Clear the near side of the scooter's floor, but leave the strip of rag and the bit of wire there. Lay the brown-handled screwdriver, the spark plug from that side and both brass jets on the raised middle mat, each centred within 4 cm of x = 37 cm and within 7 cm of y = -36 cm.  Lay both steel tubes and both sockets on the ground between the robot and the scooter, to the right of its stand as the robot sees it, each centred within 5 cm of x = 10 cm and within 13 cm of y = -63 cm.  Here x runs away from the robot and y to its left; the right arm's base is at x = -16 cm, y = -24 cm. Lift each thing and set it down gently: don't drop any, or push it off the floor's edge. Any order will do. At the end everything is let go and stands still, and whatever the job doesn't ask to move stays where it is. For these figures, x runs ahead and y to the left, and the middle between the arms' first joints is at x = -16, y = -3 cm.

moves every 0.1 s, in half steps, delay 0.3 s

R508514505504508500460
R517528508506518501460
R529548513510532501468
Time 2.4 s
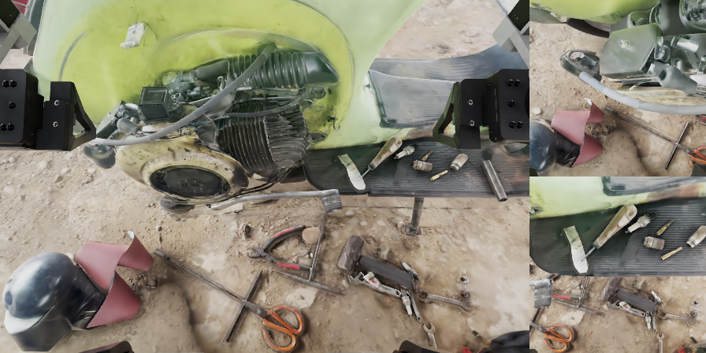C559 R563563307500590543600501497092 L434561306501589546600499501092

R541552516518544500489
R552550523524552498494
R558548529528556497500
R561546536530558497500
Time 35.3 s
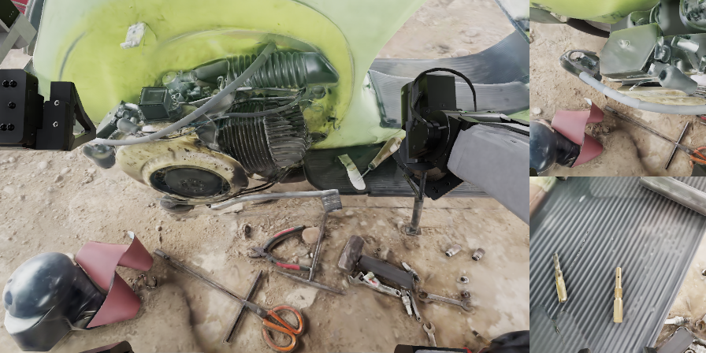C559 R579610321556578529546500411032 L434561306501589546600499501092

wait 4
R510512505
R519522510
R525528512
R520532520
R514532523
R510526527504496502500
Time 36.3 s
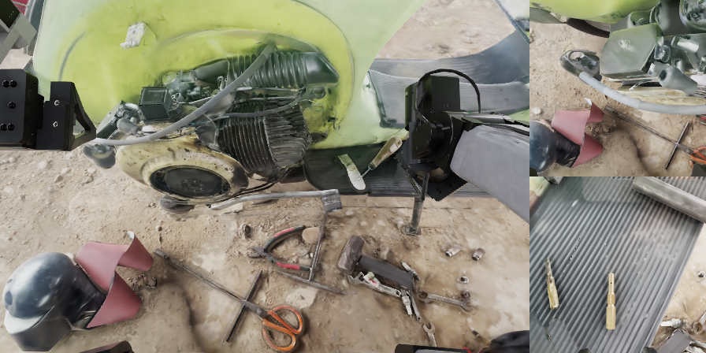C559 R582611320557578527545499410032 L434561306501589546600499501092

R508524525504496504500
R506522525506496505500
R506524523504496504500
R506524523503496506500
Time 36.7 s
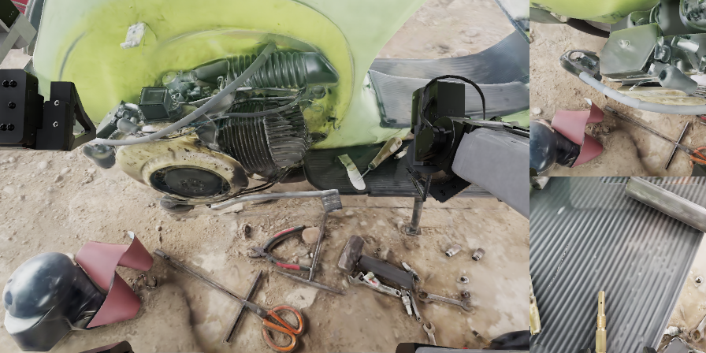C559 R585614321558577526544497410032 L434561306501589546600499501092

R502524520503496506500
R498518520503496506500
R494514518503494506500
R492514517503494506500
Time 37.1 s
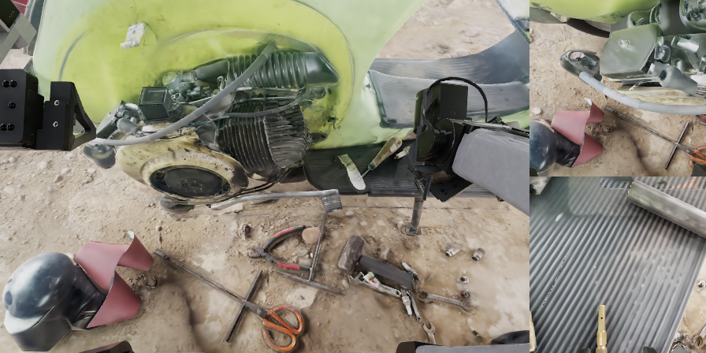C559 R587615322558577526544497410032 L434561306501589546600499501092

R495514516503496506500
R495514516504496504500
R495512512
R495508508
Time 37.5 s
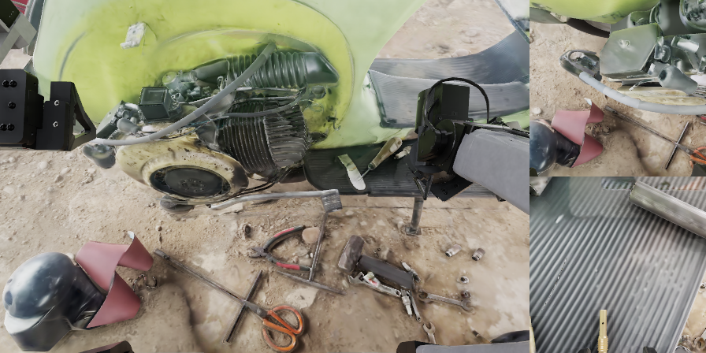C559 R587616323558577527544498410032 L434561306501589546600499501092

R498504504
R498504502
R498504498
R498504498
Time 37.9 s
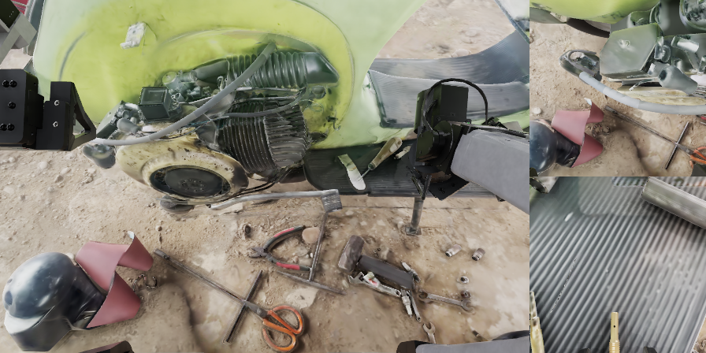C559 R587617325556577529546500411032 L434561306501589546600499501092

R498504496
R498504496
R498504496
R498504496
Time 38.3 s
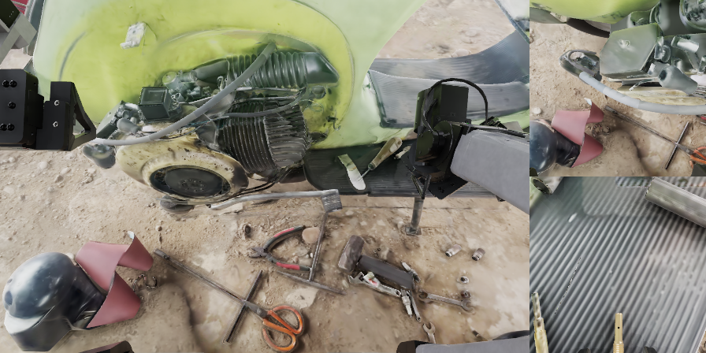C559 R587617325556577530546501411032 L434561306501589546600499501092

R498504496
R498504496
R498504496
R498504496
R500504496498500502468
R498504496498500502468
R498504496496500502487
R499504494496500502494
R501504494496500500494
R500504496498500500494
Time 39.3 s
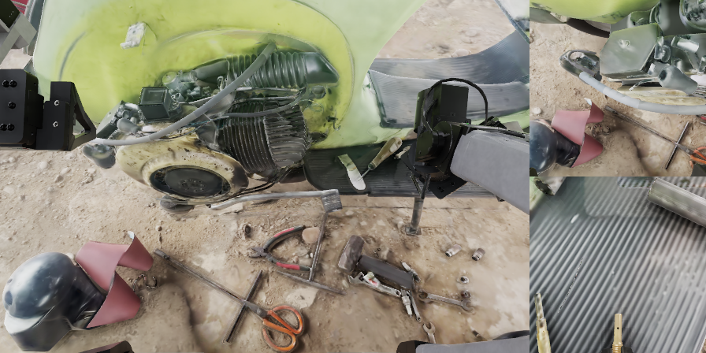C559 R587617325556577530546501411007 L434561306501589546600499501092

R500504496
R500504496
R500504496
R500504498
R500504498
hold
R500476496
R500448496
R501410514498492500494
R503370538502482500494
R505356579512468497494
R507362599516458495494
R507396601512450497494
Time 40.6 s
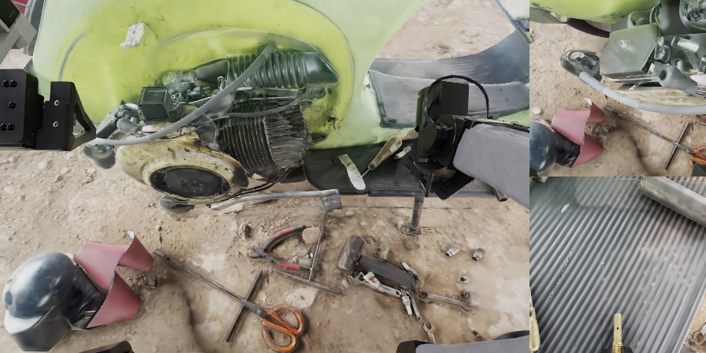C559 R586615324554580526548496412007 L434561306501589546600499501092

R507418605510448497494
R504440587510458497494
R502442591512458497494
R503434603516454497494
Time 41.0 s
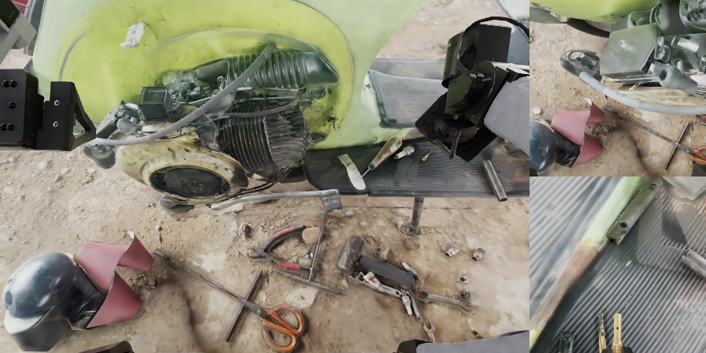C559 R587600336548579537563498422007 L434561306501589546600499501092

R507430599520462496494
R509434601522460496494
R506438607522458496494
R509436605524462496494
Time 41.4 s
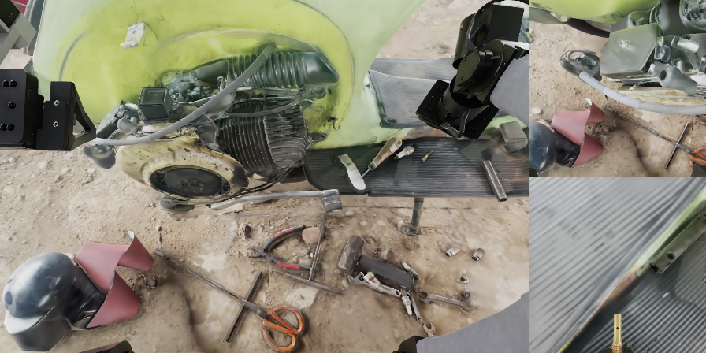C559 R588600346539582543577497437007 L434561306501589546600499501092

R508446607524464496494
R505452601524468496494
R505456601524472496494
R506454591527476494494
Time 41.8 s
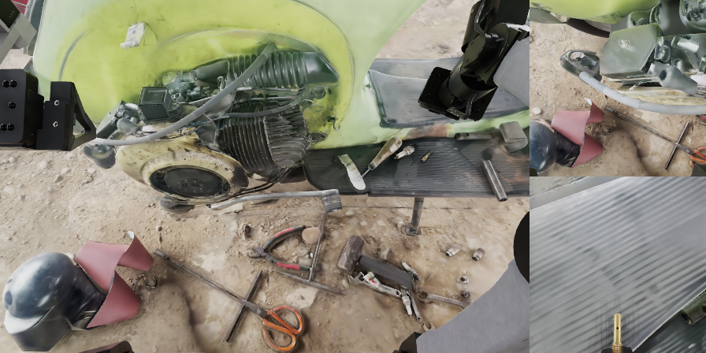C559 R589600356530582548587497451007 L434561306501589546600499501092

R507446573527482494494
R507456561524488496494
R509464553524492496494
R509470551522494496494
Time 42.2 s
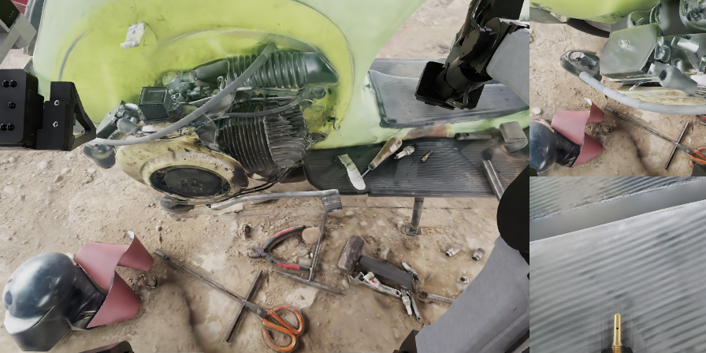C559 R589603365523582552592498462007 L434561306501589546600499501092

R508476547522496498494
R508480543520498498494
R508486541518498498494
R509492537516498499494
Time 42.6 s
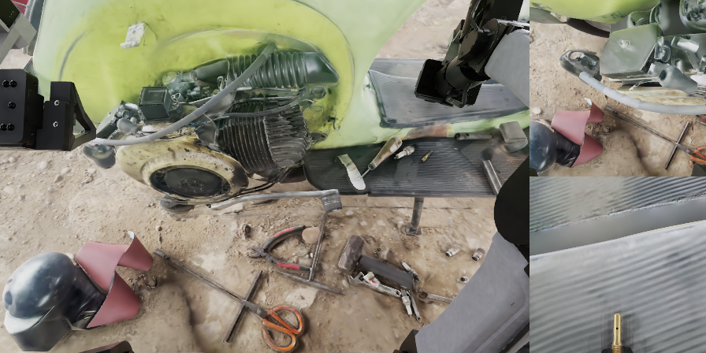C559 R589603368522581555594499465007 L434561306501589546600499501092

R507496535514498499494
R505496529512498499494
R506496525510498499494
R504496522508498501494
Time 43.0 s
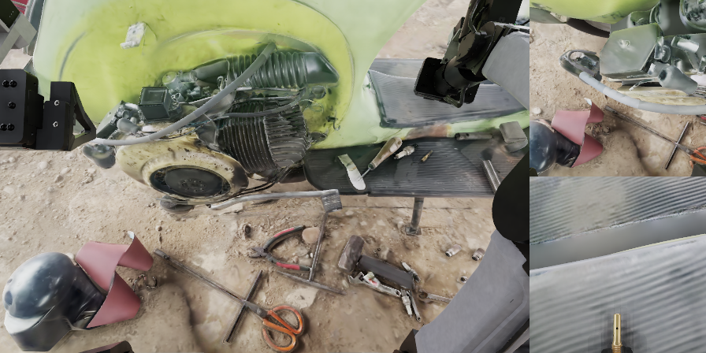C559 R589603371522579558594499465007 L434561306501589546600499501092

R504496520508498501494
R504496520508498501494
R504496520508498501494
R502496518508498501494
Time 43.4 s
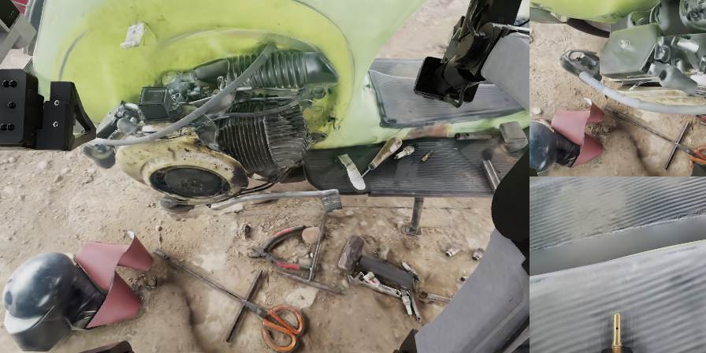C559 R590603371522578559594499465007 L434561306501589546600499501092

R503496516506498501494
R503496514
R501496512
R501496510
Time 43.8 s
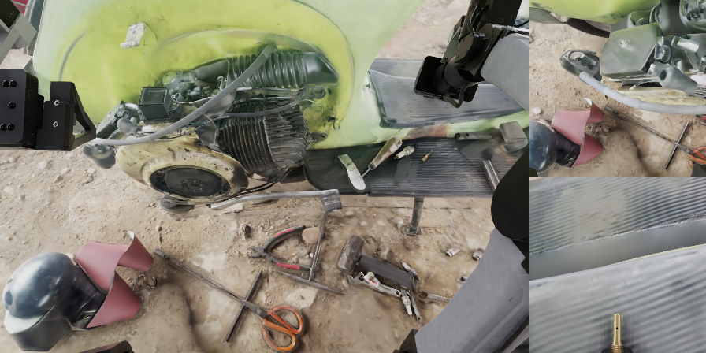C559 R590603372522577560594500465007 L434561306501589546600499501092

R501496508
R501496508
R501498506
R499498506
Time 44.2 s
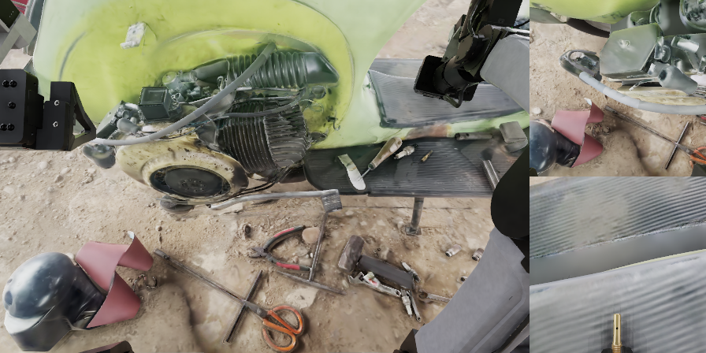C559 R590603373522576561594500466007 L434561306501589546600499501092

R500498504
R500496504
R500496504500500500514
R500496504500500500511
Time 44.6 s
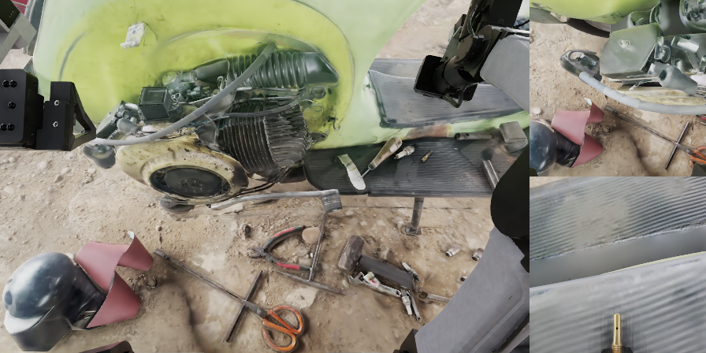C559 R590603373522576561594501466007 L434561306501589546600499501092

R500496502500500500509
R496496500
R498470504
R499444506
R490420479502502502500
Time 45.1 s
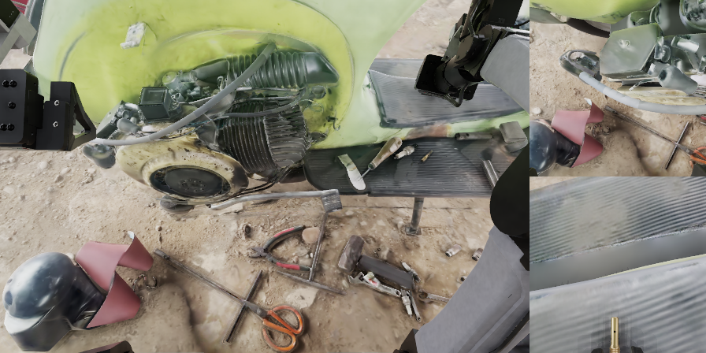C559 R591602374522576561594501466017 L434561306501589546600499501092

R480396450508506505500
R467404425511510509527
R458400410517516510527
R456406412521518512514
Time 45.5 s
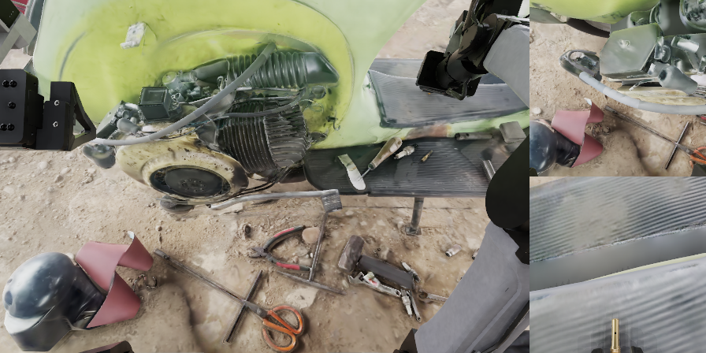C559 R590602373521579557594500466017 L434561306501589546600499501092

R453424419519522512500
R446440427517524512500
R442448427517526510500
R442450427515528509500
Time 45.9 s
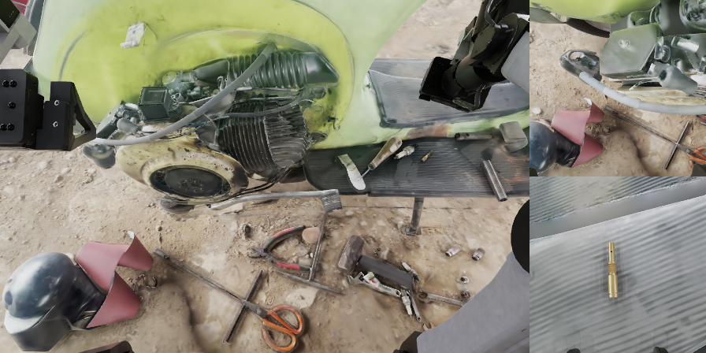C559 R586597360519581555592505460044 L434561306501589546600499501092

R450448427515532507500
R454450428516534505500
R475454446516528501500
R475462444514530501500
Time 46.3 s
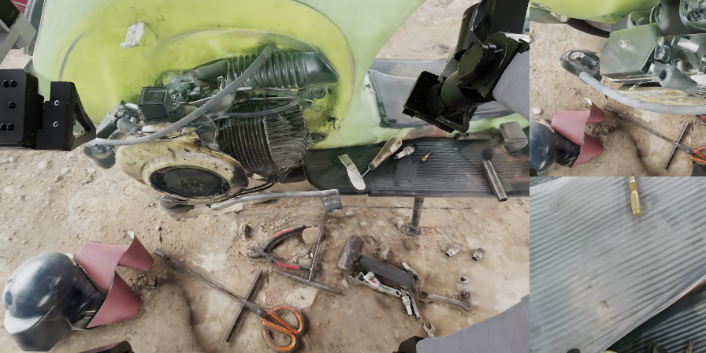C559 R574598349516583553588513454044 L434561306501589546600499501092

R471466441512532503500
R460472428510534505500
R471466445512528501500
R479476448512530501500
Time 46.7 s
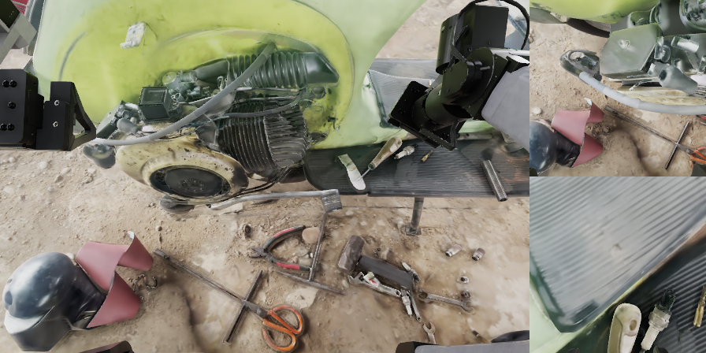C559 R567598341517584551583516446044 L434561306501589546600499501092

R484488454512532501500
R480496452512530501500
R482490458512528501500
R495476471516524499500
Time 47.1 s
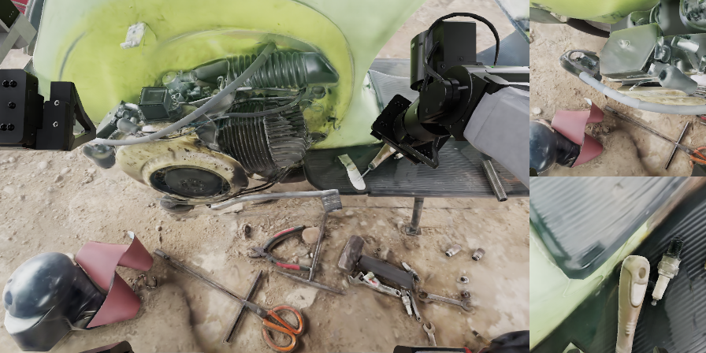C559 R559600333518586548577518439044 L434561306501589546600499501092

R509474489516522497500
R518478498516516495500
R520480504517514493500
R519482508517512493500
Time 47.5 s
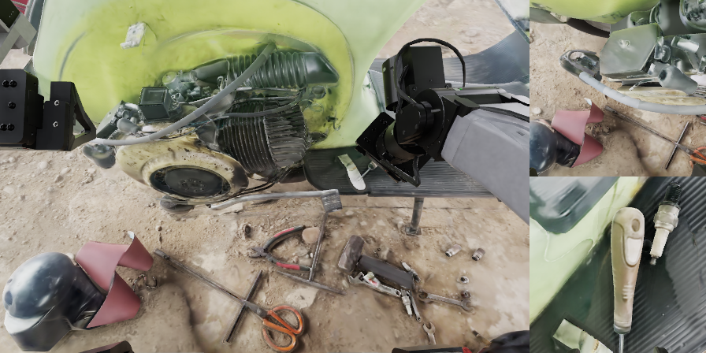C559 R554605328518588544572519433044 L434561306501589546600499501092

R519482512517510493500
R521486516517510493500
R521490516515510493500
R521490514515510493500
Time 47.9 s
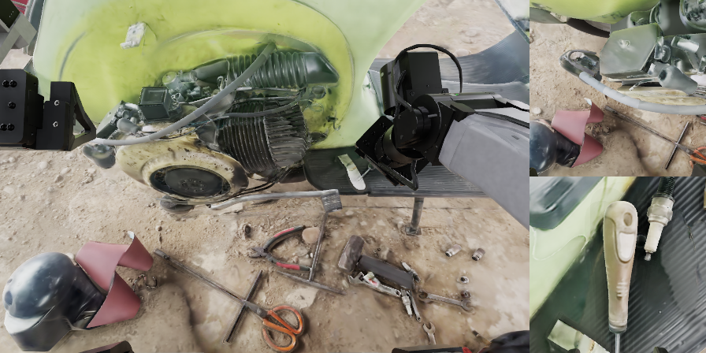C559 R554606328519588544570520431044 L434561306501589546600499501092

R521484510515510493500
R519478508515508493500
R519476508515508493500
R519476508515508493500
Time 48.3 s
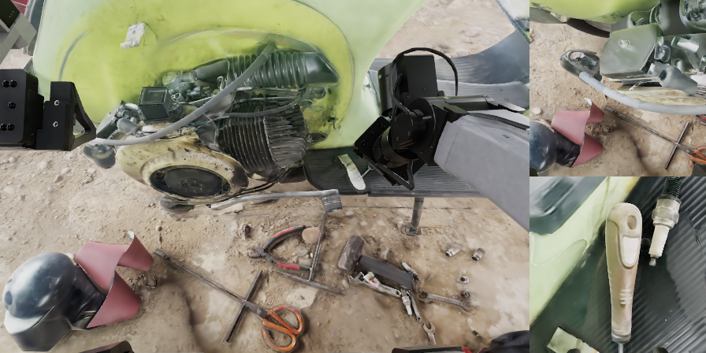C559 R554608329519588544570520431044 L434561306501589546600499501092

R520476506515508493500
R518476504513508493500
R512474503512506495500
R508474505510504497500
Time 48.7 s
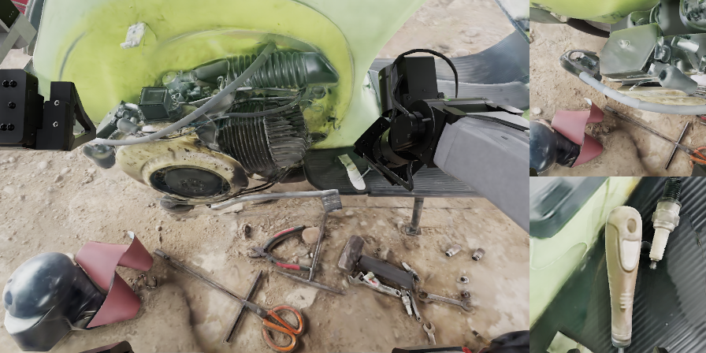C559 R554609329520587545569520431044 L434561306501589546600499501092

R504482502506504499500
R500494500
hold
hold
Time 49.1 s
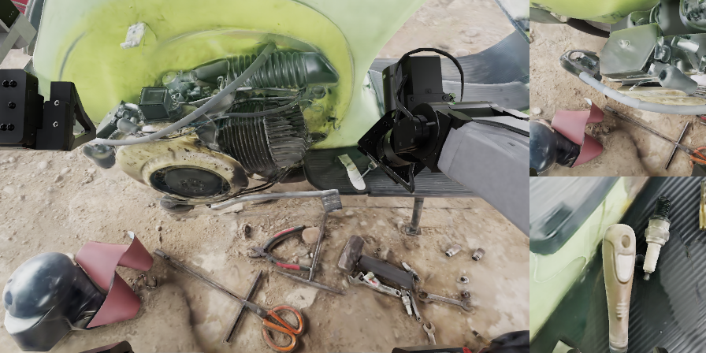C559 R556606330523584549568522430044 L434561306501589546600499501092

hold
hold
R503516510
R508528519
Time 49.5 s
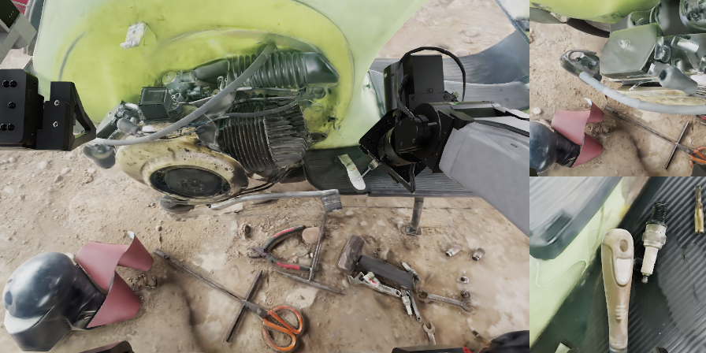C559 R557606330524584549567522429044 L434561306501589546600499501092

R512538525
R510540523
R506542521
R505540516496494500500
R505542514496494500500
R503544512496494502500
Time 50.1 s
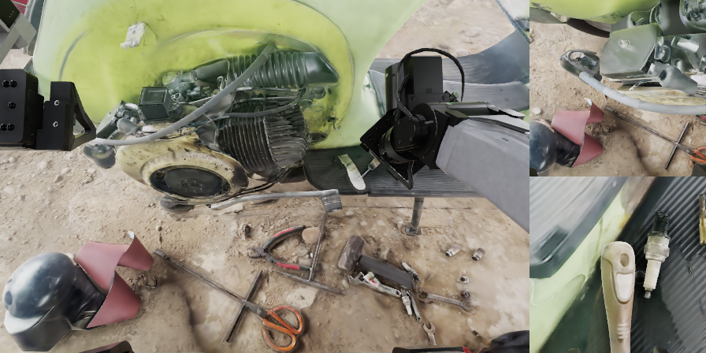C559 R558607333525583550566523428044 L434561306501589546600499501092

R501540510496494502500
R501540512494494501500
R499540512494492501500
R499538510494492501500
